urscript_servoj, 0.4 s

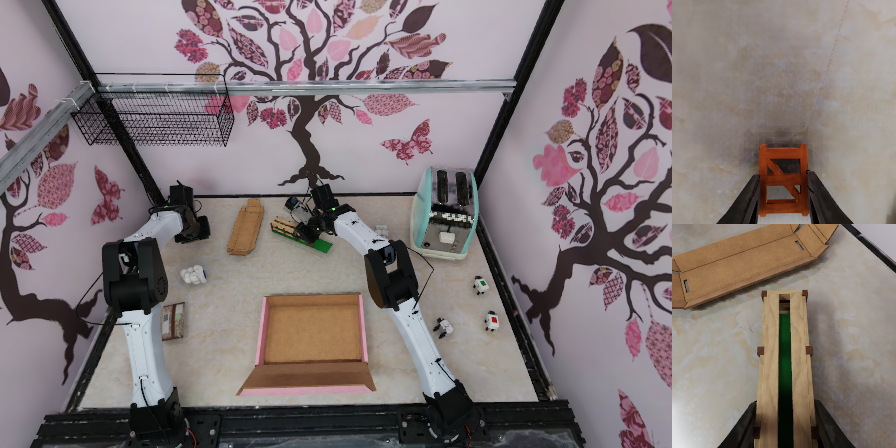R joints 27 152 133 -32 -25 -26, 552 44 43, 33 62 -71, 87 -49 -2, 39. L joints 7 134 106 -33 -5 -8, 559 375 31, 47 14 -87, 28 -96 -1, 34. Camera -143 -54 879, 65 -2 -76, -3 -100 0
servoj([0.4729, 2.6581, 2.3275, -0.5669, -0.4314, -0.4464]) # right
rq_move(149) # right
servoj([0.1140, 2.3393, 1.8480, -0.5829, -0.0875, -0.1443]) # left
rq_move(162) # left

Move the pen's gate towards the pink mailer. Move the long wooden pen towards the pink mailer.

servoj([0.4658, 2.4407, 2.0364, -0.5610, -0.5837, -0.6481]) # right
rq_move(201) # right
servoj([0.0955, 2.1931, 1.8548, -0.6883, -0.0474, -0.0784]) # left
rq_move(195) # left
